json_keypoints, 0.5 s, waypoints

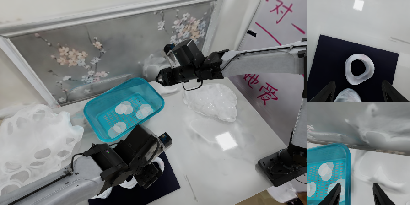R 443 -95 127, 61 39 -68, 24 -92 -32, 52. L 144 66 78, 10 -43 -90, -96 -27 2, 73. Camera -12 114 655, 54 -20 -82, -35 -94 0
{"right": {"points": [369.4, -142.4, 208.7, 434.4, -61.8, 138.0, 451.6, -128.4, 115.1]}, "left": {"points": [132.5, 117.7, 186.0, 99.9, 53.4, 79.5, 189.0, 78.3, 77.4]}}

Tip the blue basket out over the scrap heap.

{"right": {"points": [382.5, -124.4, 194.3, 451.1, -40.7, 131.5, 469.5, -105.2, 106.3]}, "left": {"points": [116.1, 135.0, 219.8, 84.4, 75.5, 110.2, 173.6, 102.5, 109.3]}}
